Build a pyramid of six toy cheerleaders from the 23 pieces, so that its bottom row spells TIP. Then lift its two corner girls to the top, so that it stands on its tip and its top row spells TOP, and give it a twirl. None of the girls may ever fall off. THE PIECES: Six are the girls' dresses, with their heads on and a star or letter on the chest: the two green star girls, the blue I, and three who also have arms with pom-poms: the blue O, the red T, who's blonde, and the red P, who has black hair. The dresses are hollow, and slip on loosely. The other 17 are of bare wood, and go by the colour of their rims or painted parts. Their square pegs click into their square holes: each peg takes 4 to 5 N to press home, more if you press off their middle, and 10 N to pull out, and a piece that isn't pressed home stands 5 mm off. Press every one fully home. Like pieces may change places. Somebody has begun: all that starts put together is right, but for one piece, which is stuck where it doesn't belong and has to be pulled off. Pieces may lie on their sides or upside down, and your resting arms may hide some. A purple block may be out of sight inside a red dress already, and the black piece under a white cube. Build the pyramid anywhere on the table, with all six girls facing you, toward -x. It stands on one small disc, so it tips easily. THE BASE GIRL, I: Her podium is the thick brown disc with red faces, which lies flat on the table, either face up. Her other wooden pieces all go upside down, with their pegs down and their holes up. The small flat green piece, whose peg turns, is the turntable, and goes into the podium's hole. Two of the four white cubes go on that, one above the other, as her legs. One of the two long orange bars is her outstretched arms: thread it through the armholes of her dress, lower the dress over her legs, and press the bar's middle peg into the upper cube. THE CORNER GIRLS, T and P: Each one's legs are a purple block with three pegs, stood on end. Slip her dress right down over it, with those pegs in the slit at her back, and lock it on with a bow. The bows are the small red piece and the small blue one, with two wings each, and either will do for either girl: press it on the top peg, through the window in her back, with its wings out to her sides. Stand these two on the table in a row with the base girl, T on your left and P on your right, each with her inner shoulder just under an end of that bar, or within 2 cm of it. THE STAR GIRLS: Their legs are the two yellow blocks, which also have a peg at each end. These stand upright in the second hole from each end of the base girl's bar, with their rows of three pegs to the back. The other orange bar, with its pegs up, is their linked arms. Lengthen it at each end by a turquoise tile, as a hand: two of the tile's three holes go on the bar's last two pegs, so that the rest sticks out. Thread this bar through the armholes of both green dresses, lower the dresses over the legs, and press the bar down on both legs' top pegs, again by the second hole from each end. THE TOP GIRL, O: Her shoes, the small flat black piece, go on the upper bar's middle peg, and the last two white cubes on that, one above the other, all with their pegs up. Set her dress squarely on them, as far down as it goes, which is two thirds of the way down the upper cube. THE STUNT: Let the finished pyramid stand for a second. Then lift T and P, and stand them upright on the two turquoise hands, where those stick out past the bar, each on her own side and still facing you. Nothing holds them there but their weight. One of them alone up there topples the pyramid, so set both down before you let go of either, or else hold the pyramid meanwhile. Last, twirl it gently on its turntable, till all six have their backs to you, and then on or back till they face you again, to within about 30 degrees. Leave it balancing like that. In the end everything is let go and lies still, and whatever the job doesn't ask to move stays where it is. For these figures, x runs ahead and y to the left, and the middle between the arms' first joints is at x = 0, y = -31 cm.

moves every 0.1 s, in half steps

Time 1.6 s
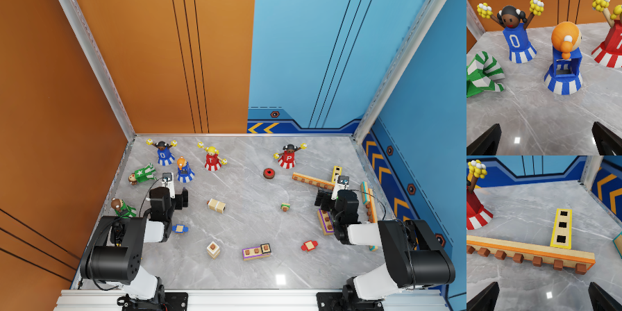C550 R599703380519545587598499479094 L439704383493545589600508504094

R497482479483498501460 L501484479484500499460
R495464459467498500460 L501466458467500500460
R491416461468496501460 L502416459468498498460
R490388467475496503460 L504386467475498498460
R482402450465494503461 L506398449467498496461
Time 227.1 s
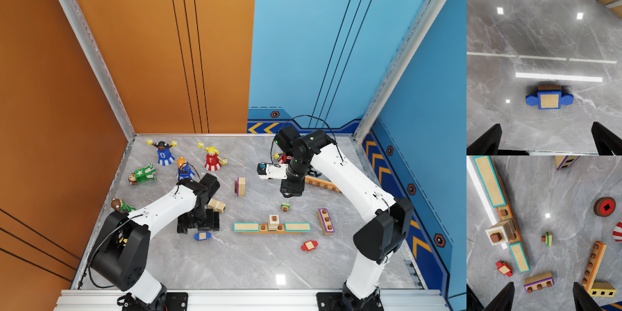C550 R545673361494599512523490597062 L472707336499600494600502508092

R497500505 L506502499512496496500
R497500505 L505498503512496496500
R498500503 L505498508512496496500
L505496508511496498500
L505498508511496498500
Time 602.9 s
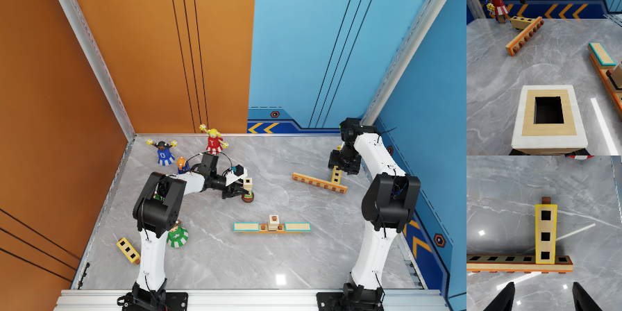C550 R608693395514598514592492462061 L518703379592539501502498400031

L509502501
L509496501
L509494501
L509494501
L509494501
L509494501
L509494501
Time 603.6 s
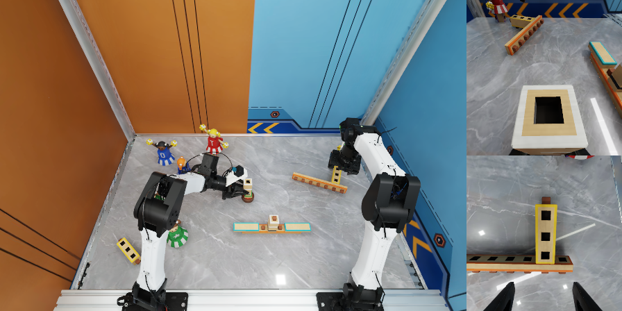C550 R608693395514598514592492462061 L518704379592539501501498400031

L507494500
L506496499
hold
hold
hold
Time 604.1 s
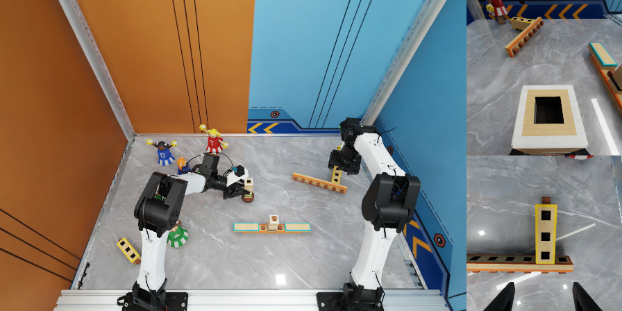C550 R608693395514598514592492462061 L519704379592539501501499400031

hold
L501502498
L501506498
L501508498497500501490
L499512497
L499512497
L499512497496500502490
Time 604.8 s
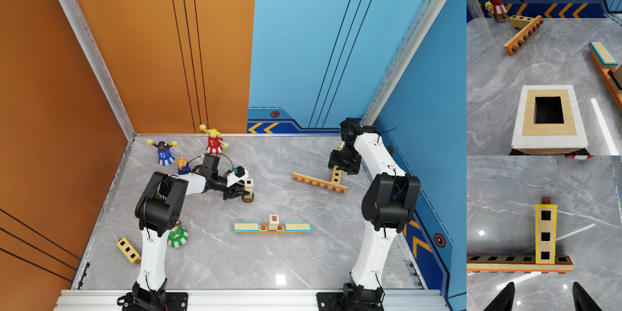C550 R608693395514598514592492462061 L519705379592539500501498400031

L499510497
L499510497
L499510497
L498512499496500502490
L498512499
L498510499
L497504501
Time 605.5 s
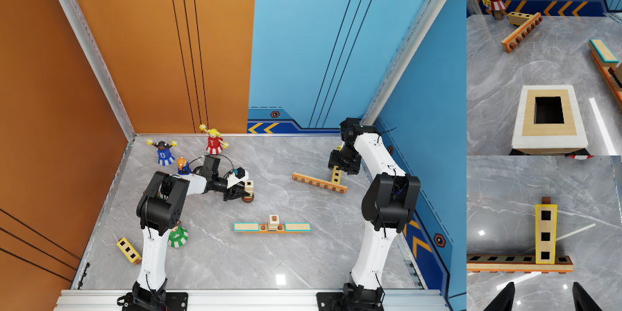C550 R608693395514598514592492462061 L519707379592539499501497400031

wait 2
L495520497494498506490
L491540492490496508490
L488558490485494512490
L484576485482492517490
L480590483478492519490
L478598479476490523490
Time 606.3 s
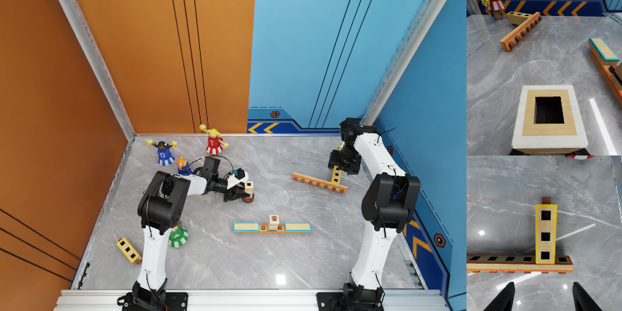C550 R608693395514598514592492462061 L519708378592538499500497400031

L478596479476490523490
L477596480475488524490
L477596480476488527490
L477596480476488527490
L477596480476488527490
L477596480476488527490
L483570486482490521490
L489546491488492516490
L493524496494496510490
L498502499497498505490
L498504499497498505490
L498506499496496507490
L498506499496496507490
L498506499496496507490
L498506499496496507490
L498506499496496507490
L498506499496496507490
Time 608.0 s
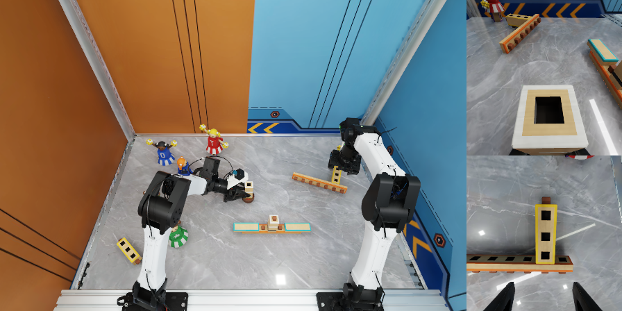C550 R608693395514598514592492462061 L519708378593537499500497400031

L498506499497498505490
L498506499
L497504501
L497504501
L497504501
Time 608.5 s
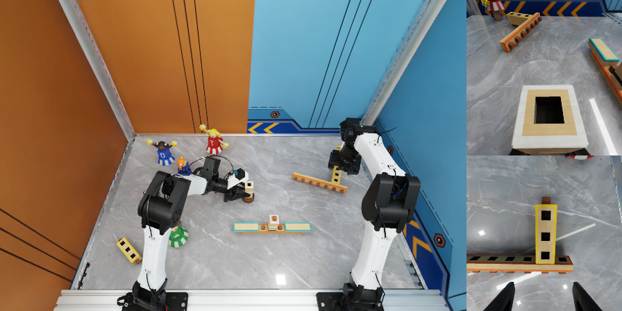C550 R608693395514598514592492462061 L520708378592538499500497400031

L497504501
L498504499
L497504501
L498504499
L497504501
L498504499
L498504499
L497504501
L498504499
L498504499
L498504499
L498504499
L498504499
R503520507494502506500 L501502498500500500532
R507542512491504511500 L501498498498500499532
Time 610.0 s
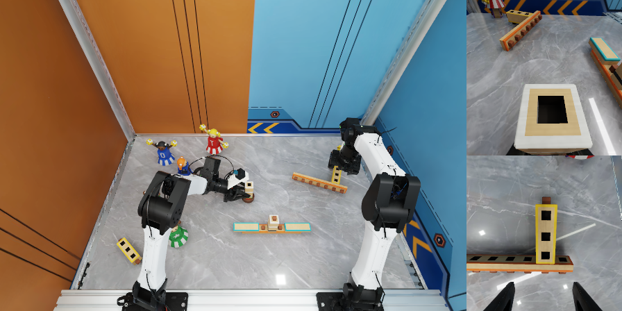C550 R608694395514598514592492462061 L519709378592540499501495400048

R513562517485504512500 L502500494498502499527
R515576517481504511500 L502494494502506497500
R510574511480502509500 L484484492503508495500
R505564503481500507500 L465474492504508493500
R501554498482500505500 L454462494505508492500
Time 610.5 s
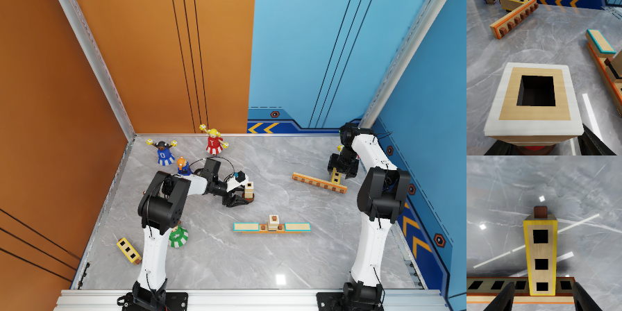C550 R611706398510599504591493460061 L517712375590544496500490400062

R500550496483498504500 L447452497505506489500
R500540496486498503500 L458450499505506489500
R500532493489498502500 L476438504511506486500
R500522496492500502500 L489428510516508482500
R501518498493500503500 L494420517519506481500
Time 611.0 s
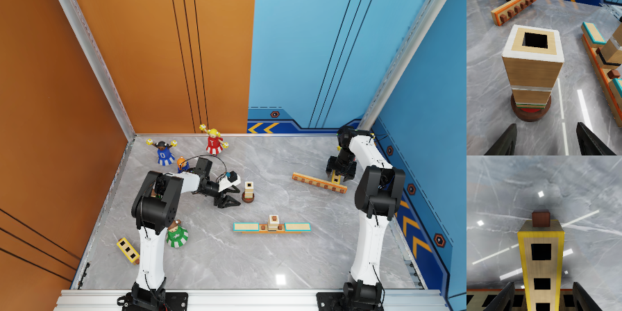C550 R611711398509600500591492460061 L509712374588547494502485401062

R501520498493500503500 L493420522522504481500
R499522497493500503500 L493422522522504481500
R500522496492500502500 L496424521522504481500
R500522496492498502500 L496428521519506481500
R499522497492498502500 L496428521519506481500
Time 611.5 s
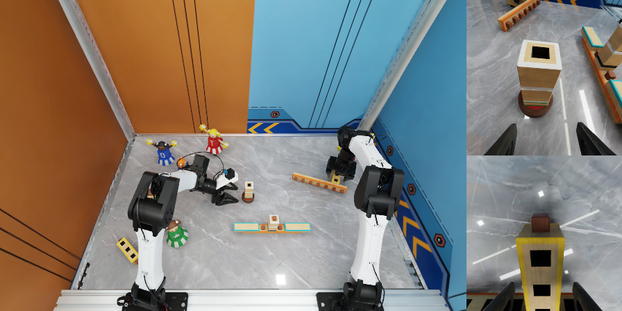C550 R611712399509600500591492460061 L507708375589546496502487401062

R499520494492500502500 L499430521519506481500
R499516494493500503500 L499436516519506481500
R499514494493500503500 L503438514519506481500
R499514494493500503500 L505438515519506481500
R499514494493500503500 L504438517519504481500
R499514494493500503500 L504440517519504481500
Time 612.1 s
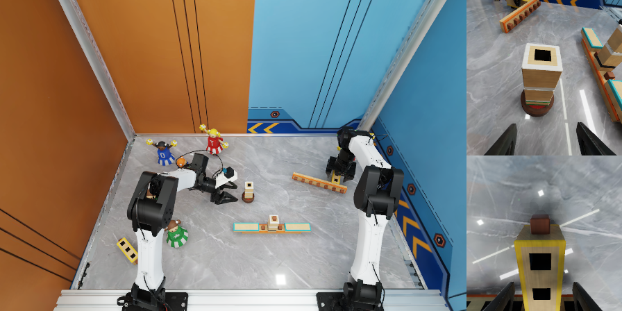C550 R612712399509600499591492460061 L507707376589546496502488401062

R499514494493500503500 L504440517517504480500
R499514494494500501500 L505442515517504480500
R499514494494500501500 L505442515517504480500
R499514494494498501500 L505442515516504482500
R499512494 L503444514516504482500
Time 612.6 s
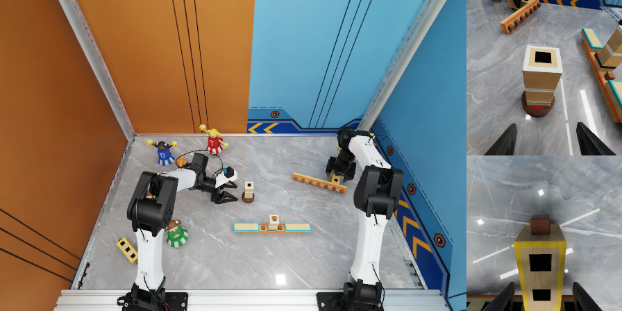C550 R611713399508600499591492460061 L507707376589546497502489401062

R499512494 L503444514516504482500
R499512494 L503444514516504482500
R499512494 L503444514516504482500
R499512494 L503444514516504482500
R498510496 L504448512515504484500
R498504499 L505464508510504488500
L505482503505504492500
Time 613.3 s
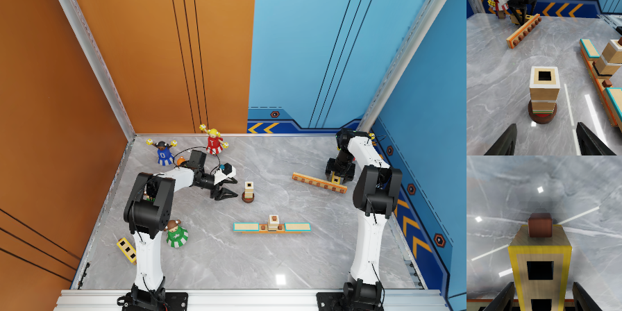C550 R611715398508600497592491461061 L507700377591541498501494400062

L503492502503502495500
L502494504
L502494504
L502496501
L502496501
L502496501
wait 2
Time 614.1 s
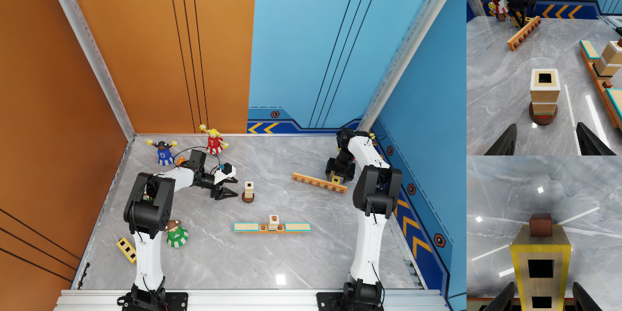C550 R611714398508600497592492461061 L507700378592540499500495400062

R500500500500500500460
R500500500500500500460
R500502500500500500460
R500500500500500500469
R500500500500500500469
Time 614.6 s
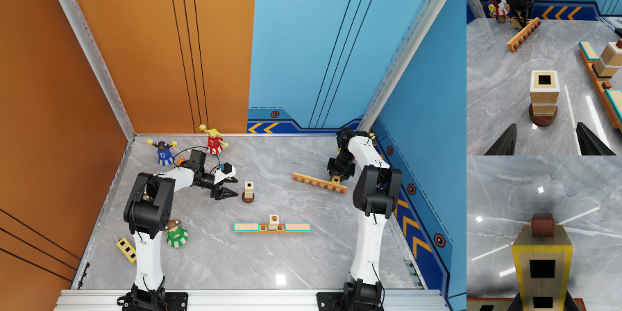C550 R611714398508600497592492461031 L507699378592539498500496400062

R500500500500500500470
hold
R505488510510500495490
R508476521523500491490
R504458512529500488490
R502442508537498483490
R506424502540498478490
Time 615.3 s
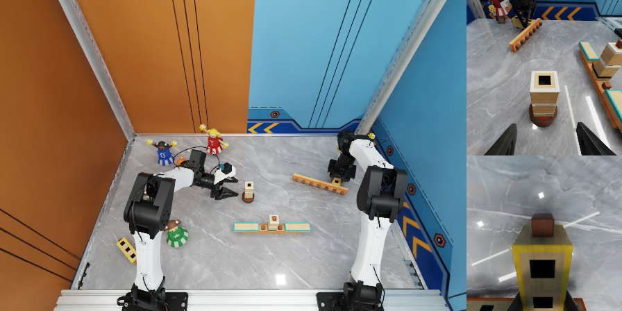C550 R611713396510599503592492461031 L507699378592539498500496400062

R504408500545498474490
R510392525550496466490
R515388543553494458490
R520386562553496453490
R521388563553498451490
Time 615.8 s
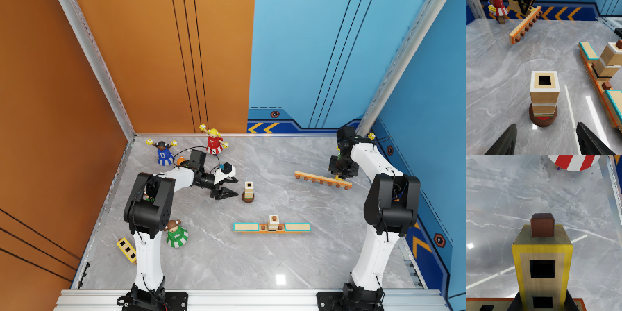C550 R612700398527593525591483463031 L507699378592539498500496400062

R519382564554502452490
R517374563559504452490
R513366561562506454490
R512362560564508455490
R509362556567512458490
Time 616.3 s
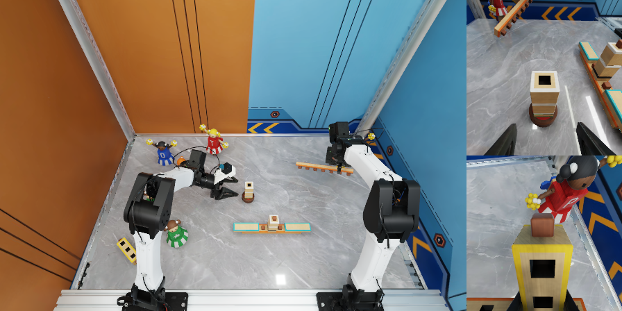C550 R612686407547575546587471459031 L507699378592539498500496400062

R508364555571516460490
R505372548572520461490
R504374545575522465490
R500386538577526468490
R498392532580528471490
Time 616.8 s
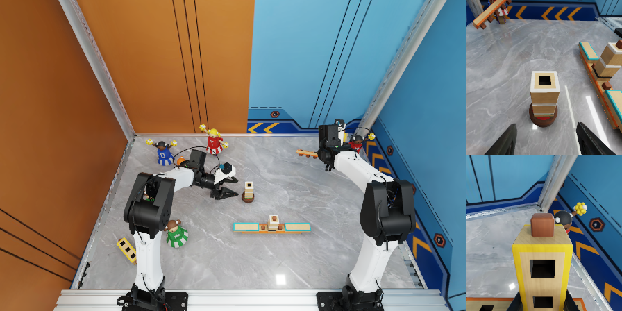C550 R610677415563549560577466447031 L507699378592539498500496400062

R497414524581532473490
R494436520581534478490
R494472513577538483490
R494500506574540488490
R493516496573540494490
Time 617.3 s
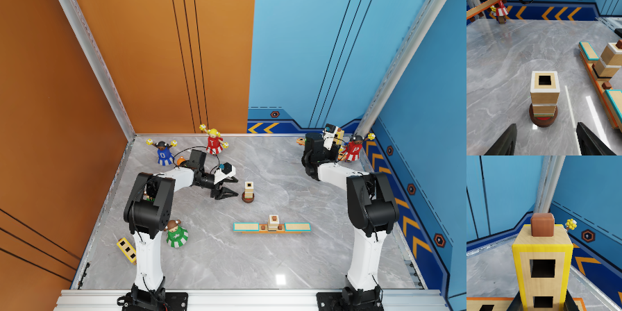C550 R607680420577519561564475427031 L507699378592539498500496400062

R490520489574538500490
R495500482567532503490
R494504480558526506490
R496504481552522507490
R494508484547520508490
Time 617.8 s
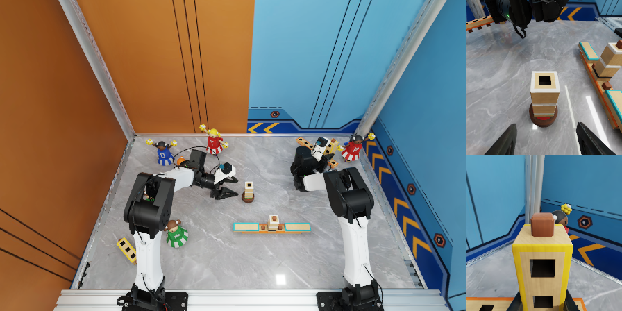C550 R605692420585504553553490416031 L507699378592539498500496400062

R491500487540514509490
R492492490532510506490
R492484495529506507490
R492488497525504506490
R493496496520504506490
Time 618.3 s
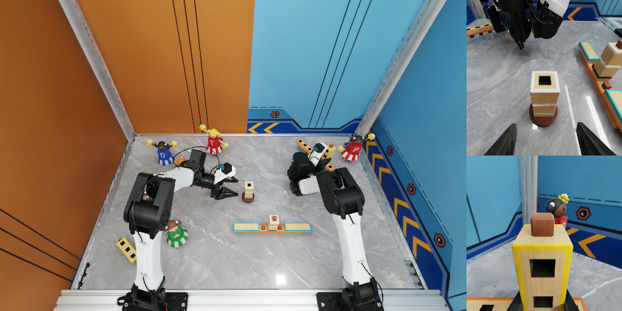C550 R605698419586502550550495414031 L507699378592539498500496400062

R493496496518504505490
R492492497517502504490
R492490497516502505490
R492490497514502504490
R492496497512502503490
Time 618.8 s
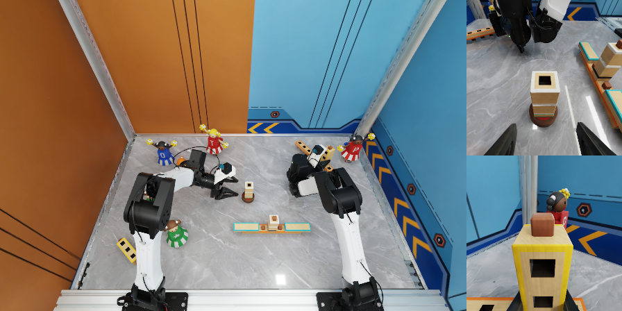C550 R605700420586501550550495414031 L507699378592539498500496400062

R492496497512502503490
R493494496512502503490
R493492493510502504490
R493492493510502504490
R493492493510502504490
R493492493510502504490
R493492493510502504490
R493492493510502504490
R494492494508502503490
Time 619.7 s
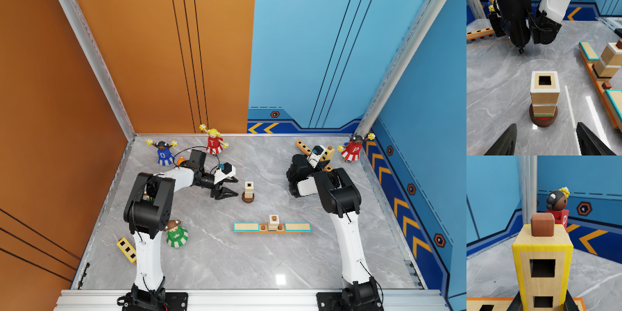C550 R604701420587501550550496413031 L507699378592539498500496400062

R492492495508500503490
R493492496508500503490
R496492495508500503490
R496492495508502503490
R496492495508502503490
R496492495508502503490
R496492495508500503490
R496492495508502503490
R498492496508502503490
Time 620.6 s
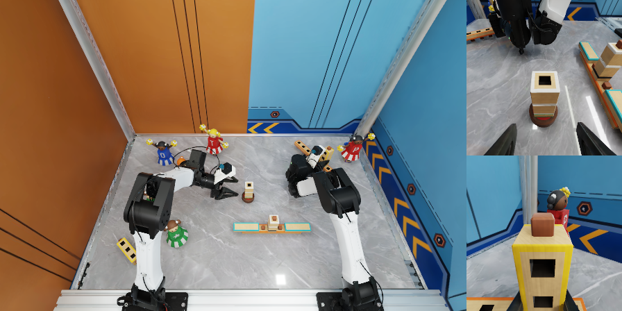C550 R604701420587501550550496414031 L507699378592539498500496400062

R499492494508502503490
R500492496508502503490
R500492496508502503490
R500492496508502503490
R500492496508502503490
R500492496508500503490
R499492497508500503490
R499492497508500503490
R499496494512502503490
R497500493516502505490
R497506493512502503490
R498508496508500503490
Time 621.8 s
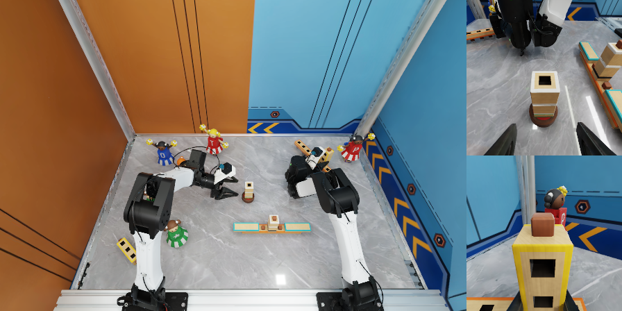C550 R603702419587500549549499413031 L507699378592539498500496400062

R499506497506500502490
R498502499506500502490
hold
hold
hold
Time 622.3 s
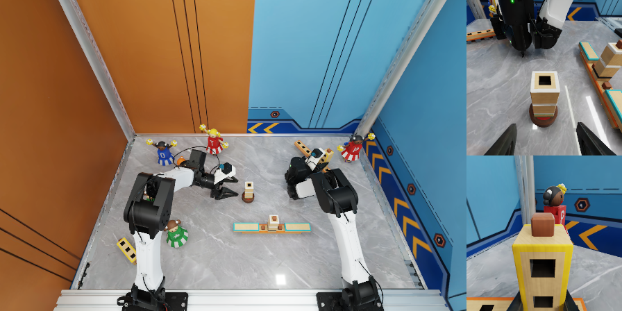C550 R603702419587500549549501413031 L507699378592539498500496400062

hold
R500500500
hold
R499502502
R499504502
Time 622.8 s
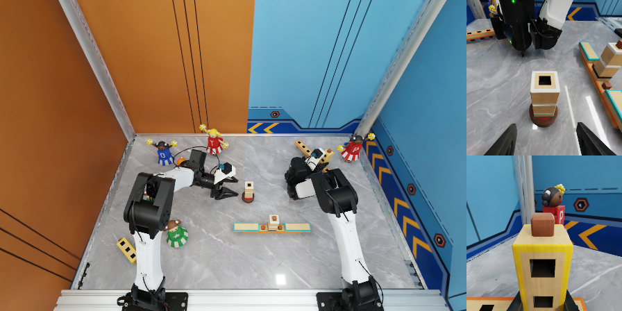C550 R603702418587500549549503413031 L507699378592539498500496400062

R499504502
R499504502
R498504503
R498504503
R498504503
R498504503
R499504502
R499504502
R499504502
R499504502
R499504502
R499504502
R499504502
R499504502
R500504500
R500504500
R500504500
R500504500
R500504500
R500504500
R500504500
R500504500
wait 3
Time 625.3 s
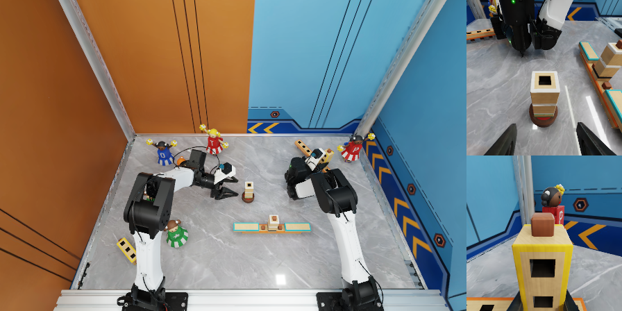C550 R603702418588499548548503412031 L507699378592539498500496400062

R501500498500500500532 L474500486494490510510
R501496498503502499532 L447498471486478522510
R501496498503502499527 L450496471487478520506
R502490497 L444486472488472523500
R503482495504504500500 L441488474488466526500
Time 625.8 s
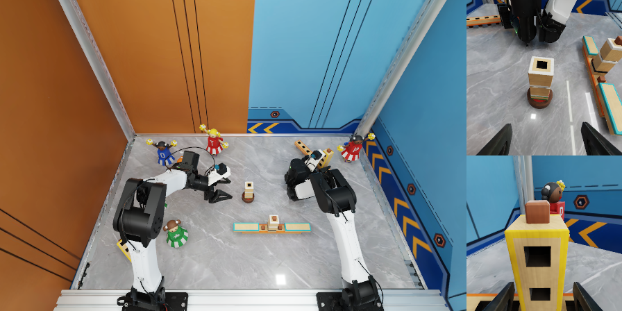C550 R603704418587500549549502413062 L499698375588547506512491401071

R486480484504506500500 L433498479483456530500
R471482472504506500500 L430500491483450530500
R455484467502506501500 L435502506484448528500
R452484460500506500500 L436508514484446528500
R459466464498506499500 L436510519486444526500
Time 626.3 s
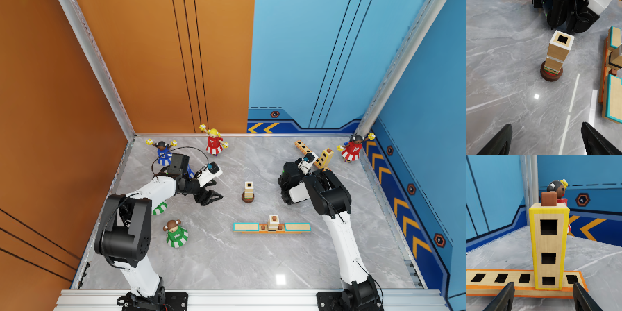C550 R595706415586500551551501414062 L488697374574562524541487410071

R466448469497504498500 L435508520488442523500
R481416481493498496500 L430504520490440522500
R495386492489494495500 L429498521494438520500
R508364495487488494500 L432494521496440517500
R515362495484484492500 L435492520500444514500
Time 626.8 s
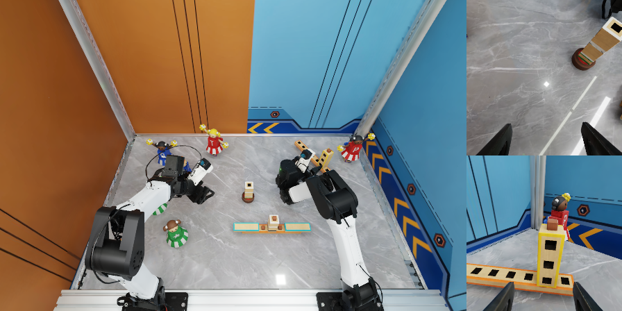C550 R590695412583501556556494417062 L476697377555573541569488429071

R514388492482484491500 L443492518501452513500
R520402491476482489500 L444492517502452511500
R525404490473478487500 L441488515502452511500
R525412490476480489500 L448488512504456509500
R528408501475472491500 L440482512506452509500
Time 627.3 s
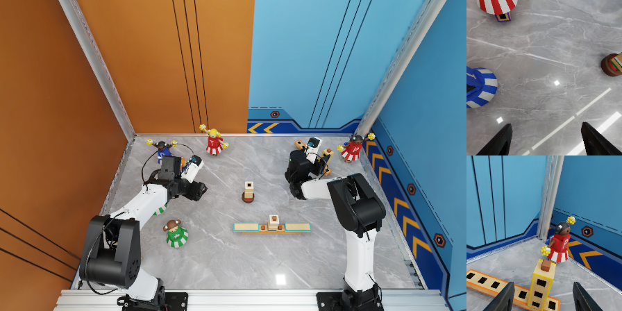C550 R592680411575505566566483426062 L468696379540576551585491448071

R527416513470464491500 L434480510508446510500
R532436520466460490500 L427476515512440508500
R533448523466458490500 L423472524515438507500
R527468524465454492500 L424474542518438505500
R521476523467452493500 L427478555520438506500
